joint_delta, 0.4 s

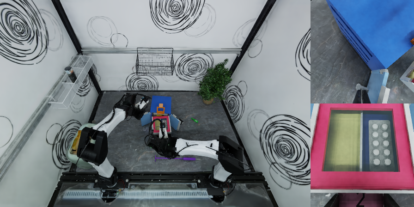R joints 69 99 63 -31 42 56, 241 3 108, 74 4 -67, 6 -100 1, 56. L joints -17 95 71 -31 16 21, 404 134 149, 45 -41 -80, -67 -75 1, 0. Camera -126 52 888, 64 0 -77, 0 -100 1

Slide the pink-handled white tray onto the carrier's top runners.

R504486488514489496485
